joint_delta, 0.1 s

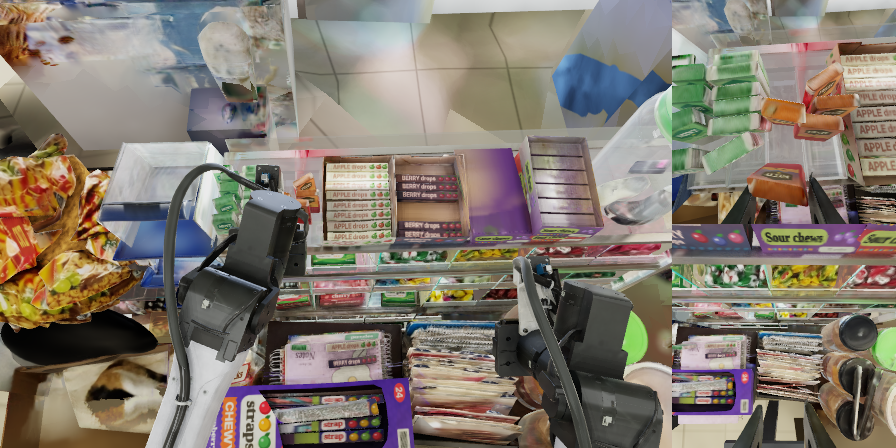R joints -14 77 99 -83 -6 -12, 276 -257 460, 50 0 -87, 0 -100 0, 27. L joints -23 103 123 -69 -13 -14, 427 74 482, 68 -3 -73, -6 -100 -2, 35. Camera 140 -11 1132, 41 -1 -91, -3 -100 -1

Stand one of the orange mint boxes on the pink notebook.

R500500500500500500499 L498560665414499497496
